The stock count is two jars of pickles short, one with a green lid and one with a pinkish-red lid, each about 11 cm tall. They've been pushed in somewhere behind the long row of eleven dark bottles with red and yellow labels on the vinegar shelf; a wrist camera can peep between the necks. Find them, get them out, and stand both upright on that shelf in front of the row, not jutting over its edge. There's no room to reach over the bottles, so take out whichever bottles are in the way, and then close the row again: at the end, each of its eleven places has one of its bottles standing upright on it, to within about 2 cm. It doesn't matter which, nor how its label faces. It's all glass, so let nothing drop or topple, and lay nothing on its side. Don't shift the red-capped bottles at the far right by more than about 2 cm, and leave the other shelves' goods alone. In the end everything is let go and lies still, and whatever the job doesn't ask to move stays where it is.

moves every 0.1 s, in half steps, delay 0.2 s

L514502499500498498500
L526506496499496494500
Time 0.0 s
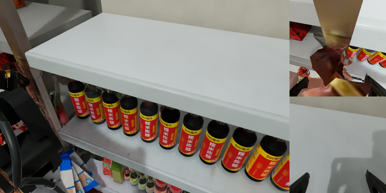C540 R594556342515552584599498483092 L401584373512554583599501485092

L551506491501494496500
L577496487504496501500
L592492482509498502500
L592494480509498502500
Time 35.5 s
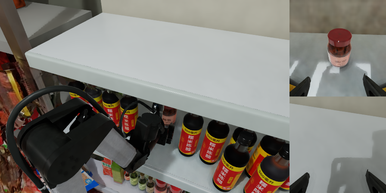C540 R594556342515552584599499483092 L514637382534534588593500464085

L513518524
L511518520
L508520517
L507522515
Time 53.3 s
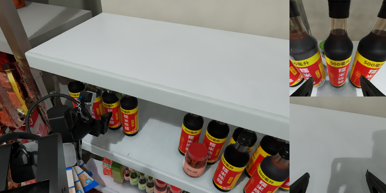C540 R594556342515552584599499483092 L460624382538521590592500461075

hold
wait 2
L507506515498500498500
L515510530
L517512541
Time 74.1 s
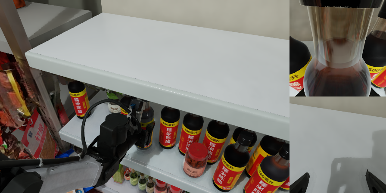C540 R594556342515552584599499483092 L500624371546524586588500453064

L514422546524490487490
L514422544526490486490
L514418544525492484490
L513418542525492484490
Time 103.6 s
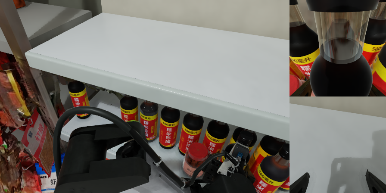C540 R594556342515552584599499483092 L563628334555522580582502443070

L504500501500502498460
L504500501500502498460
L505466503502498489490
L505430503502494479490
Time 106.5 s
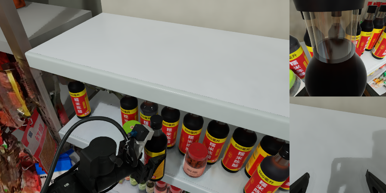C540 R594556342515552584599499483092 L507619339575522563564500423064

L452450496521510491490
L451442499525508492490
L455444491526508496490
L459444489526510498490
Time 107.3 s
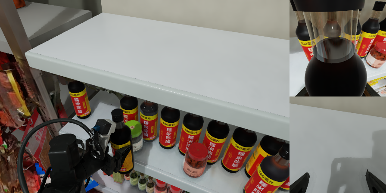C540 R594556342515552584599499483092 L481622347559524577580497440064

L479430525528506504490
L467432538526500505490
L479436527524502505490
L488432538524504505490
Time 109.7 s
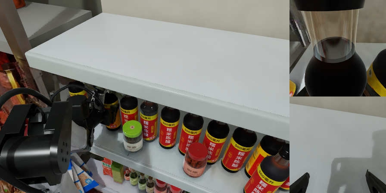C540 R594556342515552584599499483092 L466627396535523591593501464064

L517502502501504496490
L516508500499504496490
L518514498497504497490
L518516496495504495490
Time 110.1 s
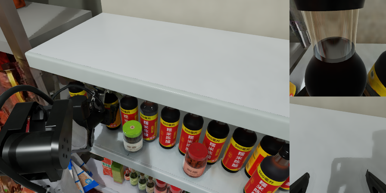C540 R594556342515552584599499483092 L466627397535522591593501464064

L518516496495504495514
L517514494495504495512
L517514494495504495510
L517508494497506497500
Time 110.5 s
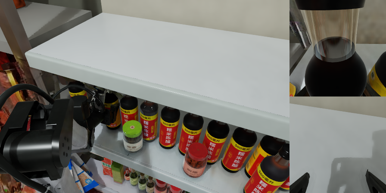C540 R594556342515552584599499483092 L466628397535522591593501464070

L519506494497506497500
L519506494497506497500
L517496492499506494500
L514486491499508494500
L515486493499508494500
L513478495503508495500
L518474496505508495500
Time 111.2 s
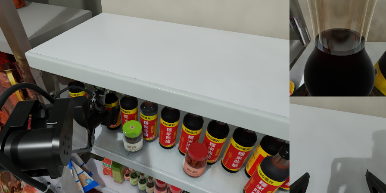C540 R594556342515552584599499483092 L466630397535525590593500464075

L518476496505508495500
L516476497505508495500
L516476497505508495500
L516476497505508495500
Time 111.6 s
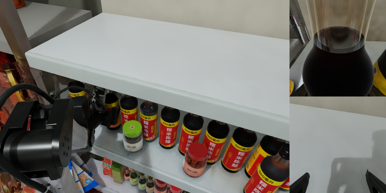C540 R594556342515552584599499483092 L466630397535525590593499464075

L516476498505508497500
L516476498507508496500
L516474498507508496500
L516476497507508494500
L516476497507508494500
L516476497505508495500
L516478497505506497500
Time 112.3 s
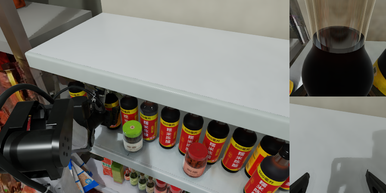C540 R594556342515552584599499483092 L466630397535526590593499464075

L516476497505506497500
L514476497505506497500
L514476497505506495500
L514478499505506495500
L514478499505506495500
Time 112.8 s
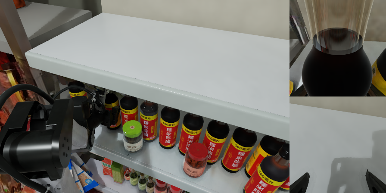C540 R594556342515552584599499483092 L466630397536525590593499463075

L514478499505506497500
L514478499505506497500
L516478498505506497500
L516478497505506495500
L514478497505506495500
L514478497505506495500
L508476488505506497500
L500474480505506497500
L495472470505508497500
L498480462503508497500
L502488454502508498500
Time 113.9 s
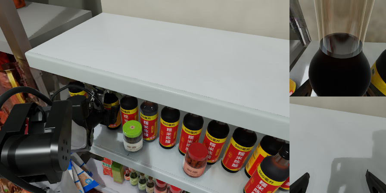C540 R594556342515552584599499483092 L465628396535524591593499464075

L500494453502508498500
L501496451502506498500
L507500447500508498500
L515498439500508498500
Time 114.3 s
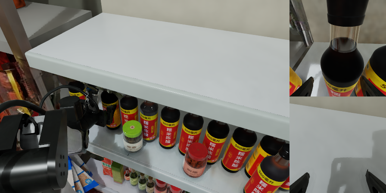C540 R594556342515552584599499483092 L462624392535522591593500464075

L521494436502508498500
L534494431503510497500
L541496427503510495500
L562502429503516495500
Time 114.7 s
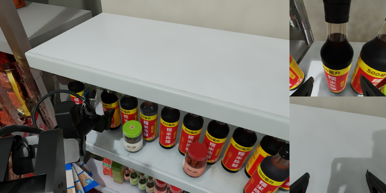C540 R594556342515552584599499483092 L462623384535522591593500464075

L578504434503518493500
L581508441501518494500
L580512445496518493500
L581514449497518495500
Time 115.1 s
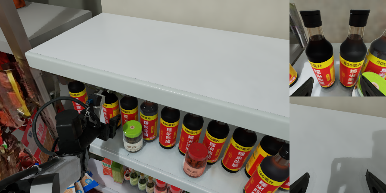C540 R594556342515552584599499483092 L470620375541517590591502458075

L577516452497518495500
L576518453495516495500
L576520453493516495500
L567518459493514495500
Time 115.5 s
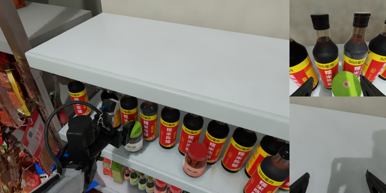C540 R594556342515552584599499483092 L484619368550516585586502449075

L564520457493514497500
L568522454493516497500
L558522456493514497500
L558522455494514499500
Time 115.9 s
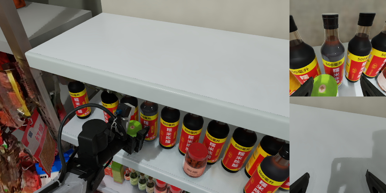C540 R594556342515552584599499483092 L496619362559516579580502440075

L563520451494514499500
L556520455494514499500
L554518455494512499500
L561516452494512499500
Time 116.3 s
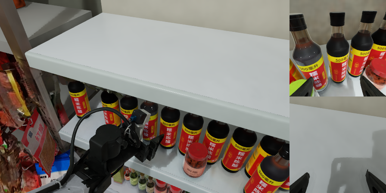C540 R594556342515552584599499483092 L507619355566516573574502432075

L559512454496512499500
L558506456495512497500
L561498454497512497500
L565492453497512497500
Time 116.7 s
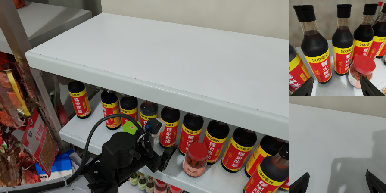C540 R594556342515552584599499483092 L517622347572520566567502426075

L567484452499512494500
L569482452499510494500
L573484449497512495500
L549486464497508495500
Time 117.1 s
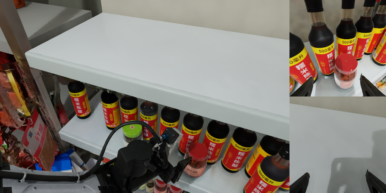C540 R594556342515552584599499483092 L528624339577523560561503421075

L549484463496506493500
L559484454498508492500
L573486443496512493500
L552488458497508495500
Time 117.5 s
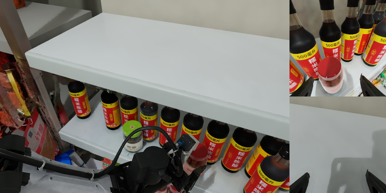C540 R594556342515552584599499483092 L537624333580524555556503417075

L552488458497506495500
L561486452498508492500
L573488441496510493500
L552490456497508495500
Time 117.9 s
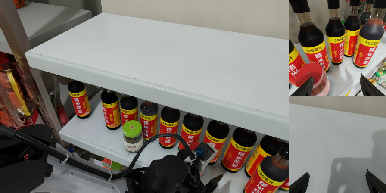C540 R594556342515552584599499483092 L546624326582524551552503415075

L554490459496506493500
L558490458496506493500
L565494453497508495500
L554492459496508493500
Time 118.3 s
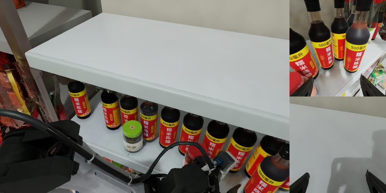C540 R594556342515552584599499483092 L556624320584524548549503413075

L536490469496506493500
L531494481496504493500
L532496489497504495500
L533498491497504495500
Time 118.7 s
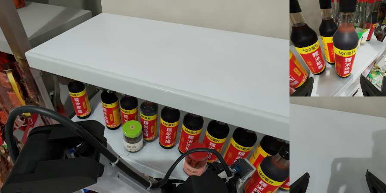C540 R594556342515552584599499483092 L564624316585524546547503412075

L529496492497504495500
L527496492497504495500
L525494492495504495500
L525496492495506495500
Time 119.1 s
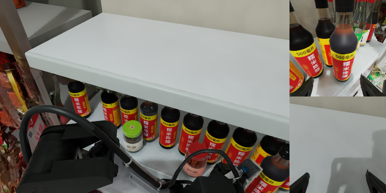C540 R594556342515552584599499483092 L568625316585523546547503412075

L525496492497506495500
L521500491497506495500
L515496493495506495500
L510494492495506495500
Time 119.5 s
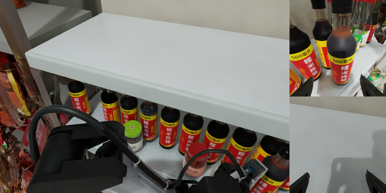C540 R594556342515552584599499483092 L570625316585523547547503412075

L508492492497506495500
L508494490497506497500
L508494490495504497500
L508494490497504497500
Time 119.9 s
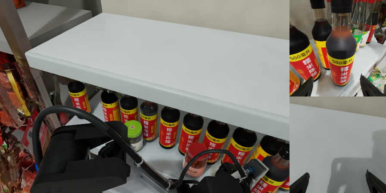C540 R594556342515552584599499483092 L571625317586523546547503412075

L508494490497504495500
L506496490495506497500
L506496490495506497500
L506496490495506497500
L506496490497504497500
L506496490497504497500
L506496490495504497500
L506496490495506497500
L508496490495506497500
L506496490497506497500
L506496490497504495500
L506496490495504497500
L506496490495504497500
L506498490495506497500
L506496490497506497500
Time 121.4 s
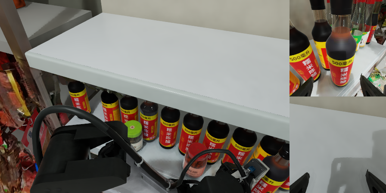C540 R594556342515552584599499483092 L571625317586523546547503412075

L506496490497506497500
L506496490495504497500
L506496490495504497500
L506496490497504497500
L525498494495508495500
L547502498492510493500
L561506507492510493500
L564508510494508493500
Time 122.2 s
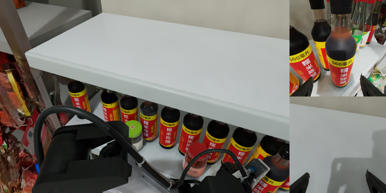C540 R594556342515552584599499483092 L573625317586523546547503412075

L557506510495508495500
L553504509495508495500
L544502507495508495500
L540506504495508497500
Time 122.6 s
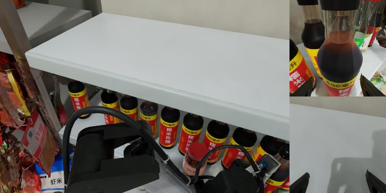C540 R594556342515552584599499483092 L582627321586522545546501411075

L528506498496508499500
L519504494498506498500
L512502489498506498460
L510504490498506498460
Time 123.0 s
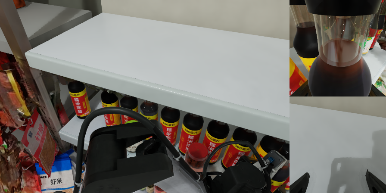C540 R594556342515552584599499483092 L587627323587522545546500411075

L507502492498504498460
L506504490498504498460
L507502492498504498460
L511456494499504486490
